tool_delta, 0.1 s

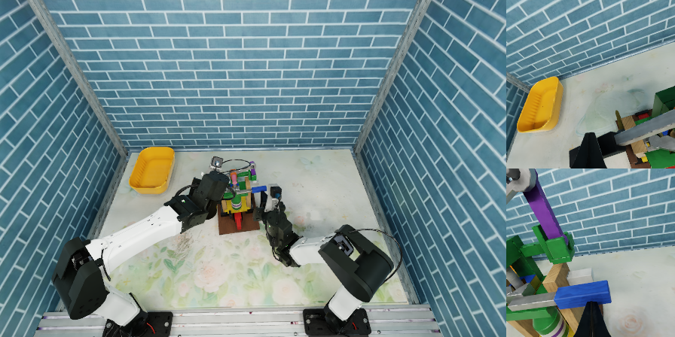R 34 745 498, -23 10 97, 95 21 21, 0. L -150 667 507, -13 44 89, 93 36 -4, 0. Camera 914, 0 77 64, 100 0 0

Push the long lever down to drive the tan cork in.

R500500500500500500501 L491498503503498502500
